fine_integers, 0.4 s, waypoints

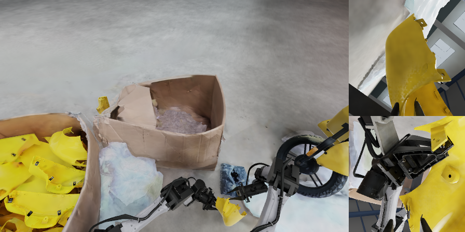R 262 -272 222, -20 90 -40, -92 -30 -23, 26. L 222 -233 125, -37 -91 -20, 49 -37 79, 14. Camera -41 24 1194, 67 4 -74, 6 -100 0
26185,-27250,22232,-18064,11075,9627,2579,22229,-23287,12503,18174,2306,-7280,1412

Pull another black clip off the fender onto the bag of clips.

24955,-24342,22201,-17400,11024,9636,2556,22261,-23296,12490,18174,2306,-7280,0
